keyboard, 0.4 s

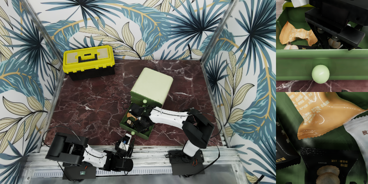R 38 924 293, -8 99 6, 87 4 49, 58. L -39 912 212, 41 36 84, 90 0 -44, 43. Camera 962, 1 86 51, 100 -1 0

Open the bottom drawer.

R> f8 x1 L> x1
